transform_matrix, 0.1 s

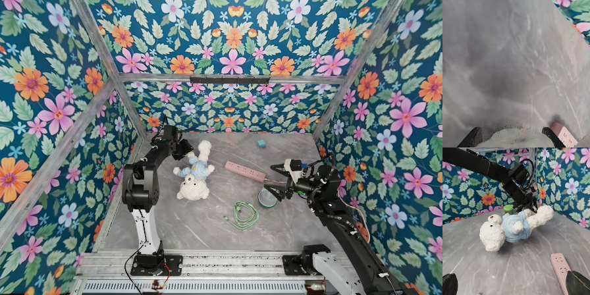R 251 -137 283, 42 90 -13, 90 -43 -7, 93. L 519 227 99, 50 -37 -78, 30 -77 56, 52. Camera -101 55 881, 64 -1 -77, 0 -100 1
right matrix: 0.118 0.901 0.417 0.251 0.087 -0.427 0.900 -0.137 0.989 -0.070 -0.128 0.283; gripper: 0.093
left matrix: 0.811 0.303 0.501 0.519 0.517 -0.772 -0.370 0.227 0.274 0.559 -0.783 0.099; gripper: 0.052

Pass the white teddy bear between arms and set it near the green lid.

right matrix: 0.227 0.893 0.390 0.248 0.101 -0.419 0.902 -0.138 0.969 -0.165 -0.186 0.258; gripper: 0.094
left matrix: 0.773 0.340 0.536 0.521 0.565 -0.753 -0.336 0.250 0.289 0.563 -0.774 0.076; gripper: 0.011
